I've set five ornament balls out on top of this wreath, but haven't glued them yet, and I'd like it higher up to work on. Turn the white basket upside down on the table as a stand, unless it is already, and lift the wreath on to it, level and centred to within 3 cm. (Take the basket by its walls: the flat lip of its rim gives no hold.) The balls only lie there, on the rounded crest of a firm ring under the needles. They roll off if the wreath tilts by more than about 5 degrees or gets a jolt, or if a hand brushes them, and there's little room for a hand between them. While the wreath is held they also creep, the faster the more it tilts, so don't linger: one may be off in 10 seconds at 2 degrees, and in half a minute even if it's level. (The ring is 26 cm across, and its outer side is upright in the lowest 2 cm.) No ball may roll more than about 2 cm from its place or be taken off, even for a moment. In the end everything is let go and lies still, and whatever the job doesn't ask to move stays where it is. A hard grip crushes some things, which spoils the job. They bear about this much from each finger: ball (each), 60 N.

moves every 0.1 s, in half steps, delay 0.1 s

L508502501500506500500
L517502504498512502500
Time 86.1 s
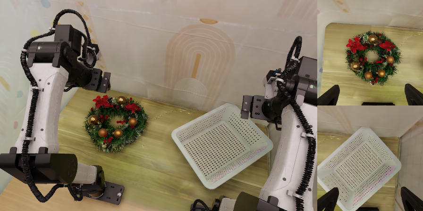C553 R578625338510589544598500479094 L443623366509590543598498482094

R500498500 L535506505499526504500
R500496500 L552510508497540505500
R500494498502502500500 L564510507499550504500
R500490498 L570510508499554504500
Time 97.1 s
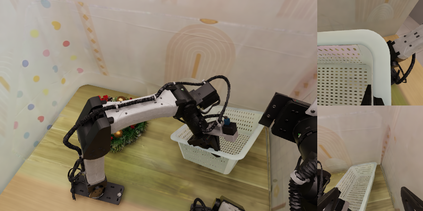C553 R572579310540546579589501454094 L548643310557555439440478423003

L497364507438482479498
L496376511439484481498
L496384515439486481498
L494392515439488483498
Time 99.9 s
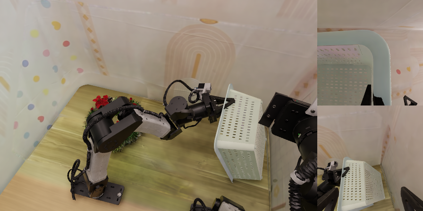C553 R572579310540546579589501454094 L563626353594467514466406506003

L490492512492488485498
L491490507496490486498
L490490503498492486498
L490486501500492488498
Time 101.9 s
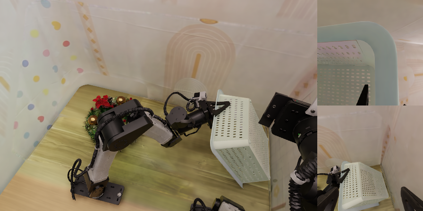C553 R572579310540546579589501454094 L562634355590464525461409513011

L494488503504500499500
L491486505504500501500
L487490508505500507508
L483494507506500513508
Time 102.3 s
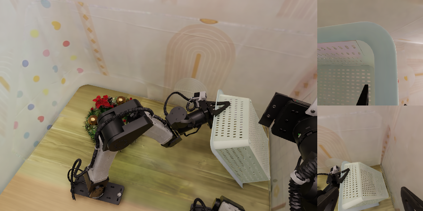C553 R572579310540546579589501454094 L562634355590465525461409512012

L477498509507500521514
L472500512508502525510
L463504510509504531516
L456506506511504533512
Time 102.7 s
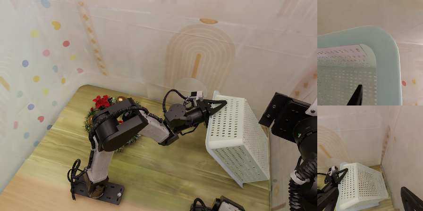C553 R572579310540546579589501454094 L560638357593475527472405510030

L454508501513506534518
L455510499513506536513
L454516501509502531519
L452522503502496526513
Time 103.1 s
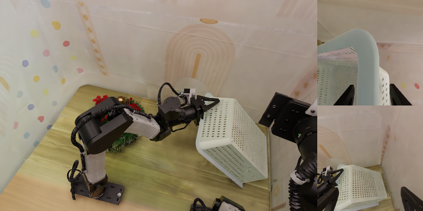C553 R572579310540546579589501454094 L554642360596492527490401506054

L447528512492490515520
L444528518484484504514
L441522527481476495519
L442512533480470487512
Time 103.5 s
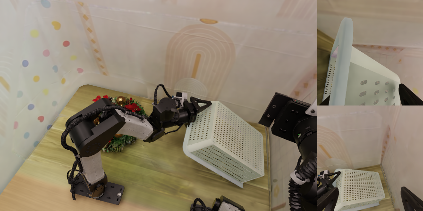C553 R572579310540546579589501454094 L547652361595506531502401512080

L446502534481468481510
L449500538482464476505
L447508538484464474500
L445520537484464476500
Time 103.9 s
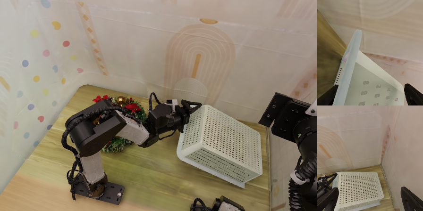C553 R572579310540546579589501454094 L539660363589510544500403523093

L448534530487468482500
L451532525492470485500
L463522524496476486500
L471516523498484488500
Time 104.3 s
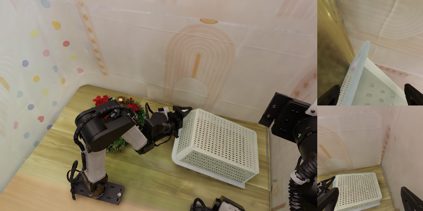C553 R572579310540546579589501454094 L532672366582515555497405531093

L479512519500490488500
L483514519500492488500
L485518518499494490500
L486516516499494490500
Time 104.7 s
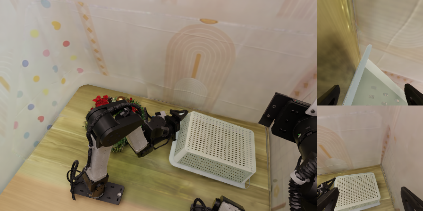C553 R572579310540546579589501454094 L529680367580519558498406533093

L490500514500496488500
L492496513501496490500
L490496514501498490500
L490496514501498492500
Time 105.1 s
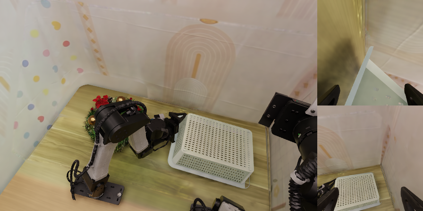C553 R572579310540546579589501454094 L528686368578521558500406535093

L488492514500498498500
L484492513497500507500
L480494513496500513500
L476494514494502517500
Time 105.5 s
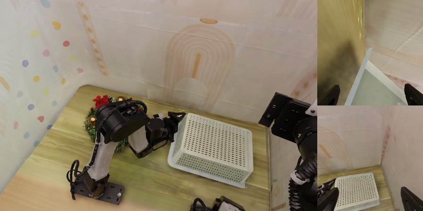C553 R572579310540546579589501454094 L527686369578522559500406535093

L477492511494504517500
L483486507496506515500
L489482506498506514500
L497476505499506510500
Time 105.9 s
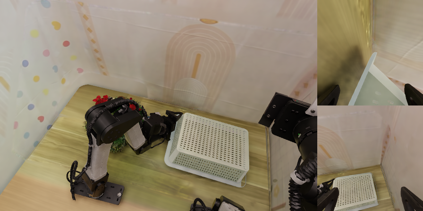C553 R572579310540546579589501454094 L523689370574533558511408538093

L501474506499506508500
L505474507
L505472509
L505472509
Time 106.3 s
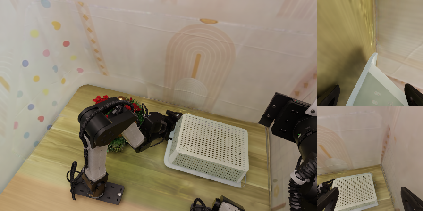C553 R572579310540546579589501454094 L522689370573539557518410539093

L505472509501502494500
L505472509501502494500
L505472507503502493500
L507472507505502493500
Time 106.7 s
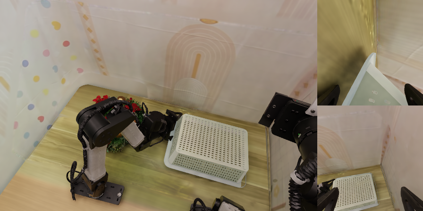C553 R572579310540546579589501454094 L522689370573540556519410540093

L509474505505502493500
L509478505505500493500
L507484503503500495500
L504490501
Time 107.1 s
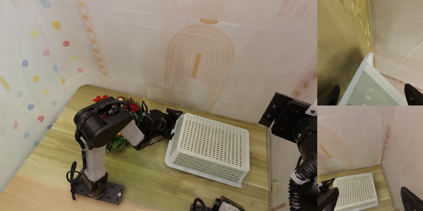C553 R572579310540546579589501454094 L522687371574539556518410539093

L502492502
L502492502
L502494502
L502494502
L502494502
L502494502
L502496500
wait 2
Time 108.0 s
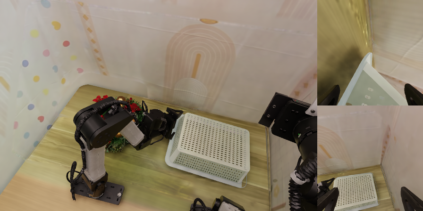C553 R572579310540546579589501454094 L523686371574538556517409539093

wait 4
L496502503
L495502505
L493502507
L491502509
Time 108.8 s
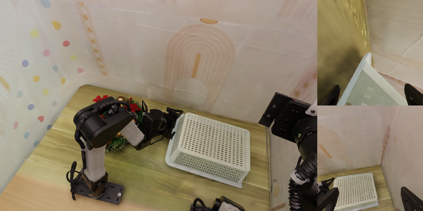C553 R572579310540546579589501454094 L523685371574537556516409538093

L490502512
L490502512
L490504512
L490506512
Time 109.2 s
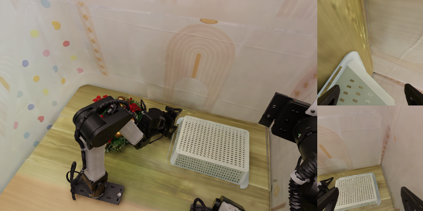C553 R572579310540546579589501454094 L522685373574536557515409538093

L488506514
L488508512
L489510510
L489512508
